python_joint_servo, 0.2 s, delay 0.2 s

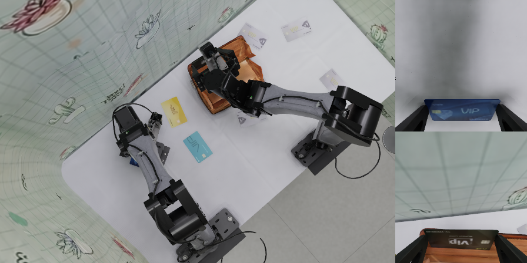R joints 28 91 47 3 30 21, 395 -104 106, 81 -12 -57, -12 -99 3, 86. L joints -8 109 70 -57 -6 50, 308 210 14, -9 14 -99, -85 -52 1, 86. Camera 173 115 1280, 7 -5 -100, -65 -76 0
right.servo_j([0.497, 1.580, 0.815, 0.060, 0.520, 0.367])
right.gripper.move(0.086)
left.servo_j([-0.145, 1.907, 1.230, -0.994, -0.110, 0.869])
left.gripper.move(0.086)

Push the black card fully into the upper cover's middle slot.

right.servo_j([0.484, 1.602, 0.861, -0.035, 0.465, 0.484])
right.gripper.move(0.079)
left.gripper.move(0.079)
